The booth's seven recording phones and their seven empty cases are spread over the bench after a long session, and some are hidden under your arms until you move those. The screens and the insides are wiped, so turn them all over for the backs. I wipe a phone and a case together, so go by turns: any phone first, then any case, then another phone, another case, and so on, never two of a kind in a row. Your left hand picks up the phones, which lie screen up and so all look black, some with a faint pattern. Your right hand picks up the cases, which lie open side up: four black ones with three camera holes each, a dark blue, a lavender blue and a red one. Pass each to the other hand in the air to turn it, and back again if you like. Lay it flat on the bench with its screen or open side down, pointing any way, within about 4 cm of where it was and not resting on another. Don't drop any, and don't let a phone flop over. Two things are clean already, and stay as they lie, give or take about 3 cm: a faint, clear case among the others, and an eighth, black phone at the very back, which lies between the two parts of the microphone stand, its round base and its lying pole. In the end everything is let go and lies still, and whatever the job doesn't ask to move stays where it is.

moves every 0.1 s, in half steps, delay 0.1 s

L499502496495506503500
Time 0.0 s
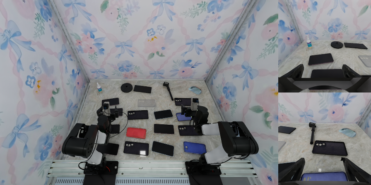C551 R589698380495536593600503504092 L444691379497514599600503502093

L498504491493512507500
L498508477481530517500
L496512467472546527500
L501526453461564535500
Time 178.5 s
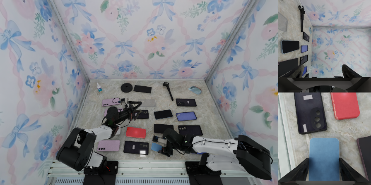C551 R533716308451586514528500596069 L508668360587498550497400501091

R510512490
R510512490
R512512490
R510510490
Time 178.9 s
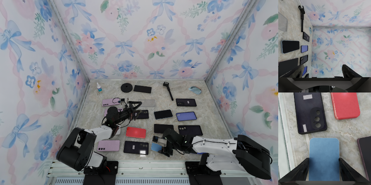C551 R533717308451586514527500596069 L508668360587498550497400501091

R505506493
R503502494
R503500496
R501500496
R501500494
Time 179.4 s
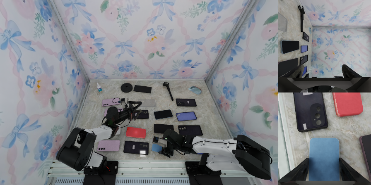C551 R534717307451586513527501596069 L508668360587498550497400500091

R501500496
hold
hold
hold
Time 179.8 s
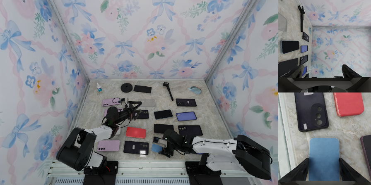C551 R534717307451586513527501596069 L508668360587498550497400500091

R502500498500502500523
R502500500500502500523
R502492500500502500521
R502484500
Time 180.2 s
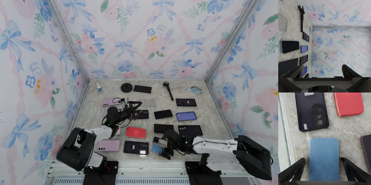C551 R534717307450586513527501596091 L508668360587498550497400500091

R504452501
R507422503
R531414518499498494500
R562426528498494489500
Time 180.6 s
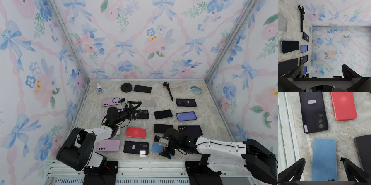C551 R533709308448584514527500596091 L508668360587498550497400500091

R619470541494488478500
R653498541491478474500
R667508542491468474500
R662502537490456478500
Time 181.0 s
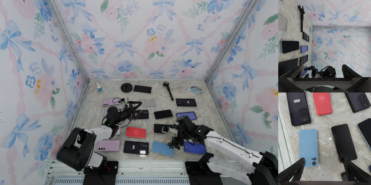C551 R552702320454587517533498594091 L508668360587498550497400500091

R652498535491448482500
R648496536491446484500
R636496532492446488500
R625496530494450491500
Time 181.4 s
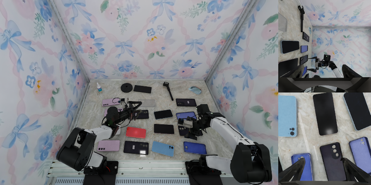C551 R580703332463592511524498597091 L508668360587498550497400500091

R589496513493458493500
R559498499491466494500
R528498483489476496500
R510500478488484498500
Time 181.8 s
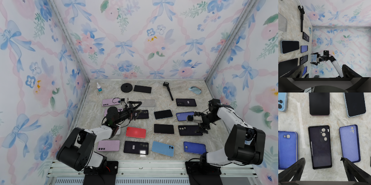C551 R595702339466594508509495599091 L508668360587498550497400500091

R505500474488490500500
R502500476488494500500
R502500478486496499500
R502500478486498501500
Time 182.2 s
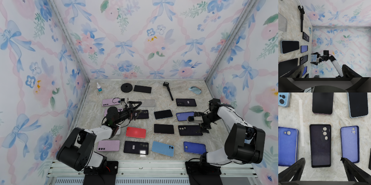C551 R596702338466594506503495600091 L508668360587498550497400500091

R501500482487500502500
R501502486492500500500
R500500492
hold
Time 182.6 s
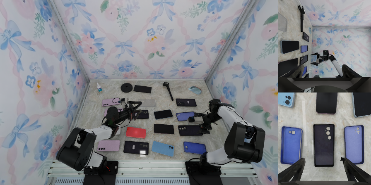C551 R596702336466594502503499600091 L508668360587498550497400500091

hold
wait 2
R489514502
R479526504
R460548505
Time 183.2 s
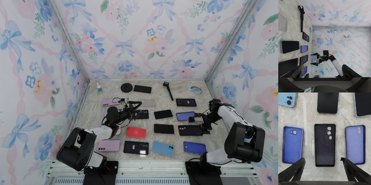C551 R596702336466594501503500600091 L508668360587498550497400500091

R443570501498500502500
R451562501
R468544508502506500500
R485522514506508501500
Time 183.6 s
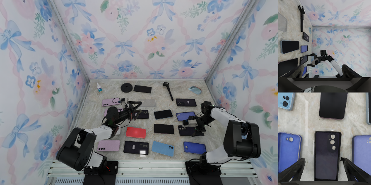C551 R589711335466594497499503600091 L508668360587498550497400500091

R490514510506506501500
R493510505
R492510499
R491510496
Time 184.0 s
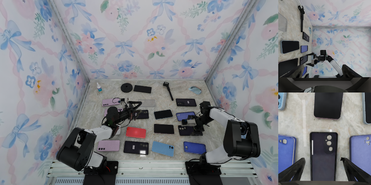C551 R589712337467594501501500600091 L508668360587498550497400500091

R491510494
R493516495
R494520499
R496528501
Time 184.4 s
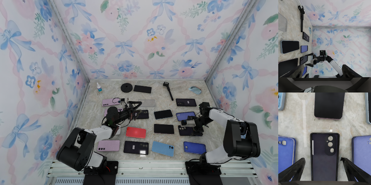C551 R588713336467594500502500600091 L508668360587498550497400500091

R495534503
R497524506
R497512507
R497502507
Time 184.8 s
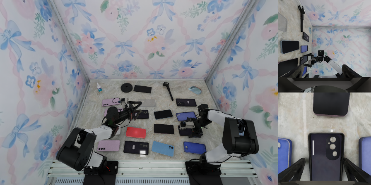C551 R588718336467594499502501600091 L508668360587498550497400500091

R497500504
hold
hold
hold
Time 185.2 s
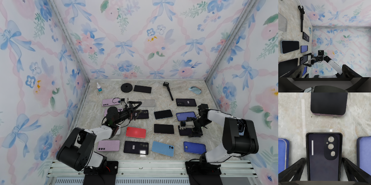C551 R588718337467594501502500600091 L508668360587498550497400500091

hold
hold
hold
hold
hold
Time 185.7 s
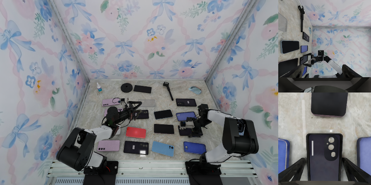C551 R587718336466594501502500600091 L508668360587498550497400500091

R500500500500500500460
R500500500500500500460
R500500500500500500460
R500500500500500500460
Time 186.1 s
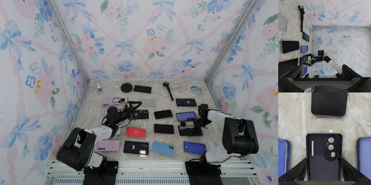C551 R587718336466594501502500600076 L508668360587498550497400500091

R500500500500500500460
R500486500 L497500493500508502500
R500470500 L496498487502516502500
R497436504502504500490 L496498487502516502500
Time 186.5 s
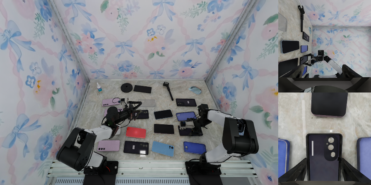C551 R587718336466594500502501600076 L507668360587498549497400500091

R496402511504508501490 L501498486502516502500
R486400532509528504490 L504496489500512502500
R474418540508546510490 L503496493500510502500
R457444545506570522490 L503496496500506502500
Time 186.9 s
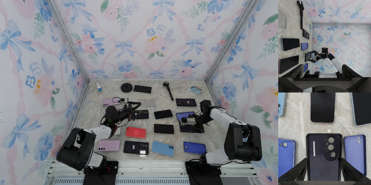C551 R586707339465594506508496600076 L507668358590498544497400501091

R448454559509586530490 L502494498
R440450572510594543490 L502490500
R436444580511598551490 L502488502
R432432581509596563490 L502488502
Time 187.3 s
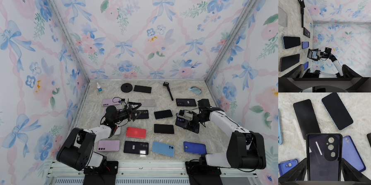C551 R577702344459589521544499590076 L507669358591499542498400502091

R428420578507592571490 L500492502
R422410577503584580490 L500494500
R420402581502576586490 L500496500
R410404589497566591490 L500496500
